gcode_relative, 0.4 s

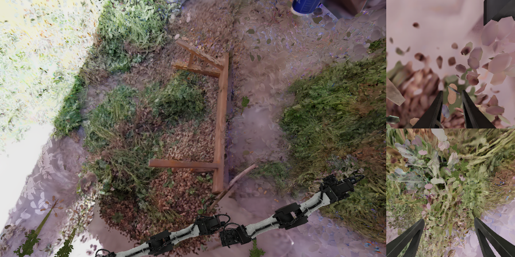R 155 -979 302, 19 -75 -63, -97 -24 0, 90. L 82 -225 8, -2 -33 -94, -100 6 0, 33. Camera 70 -101 1520, 44 -8 -89, -18 -98 0

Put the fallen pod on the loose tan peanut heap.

T1 G91 G1 X-0.2 Y0.1 Z0.1 A0.0 B0.0 C0.0 S90.3
T2 G91 G1 X0.2 Y-0.4 Z3.7 A0.0 B0.0 C0.0 S32.0
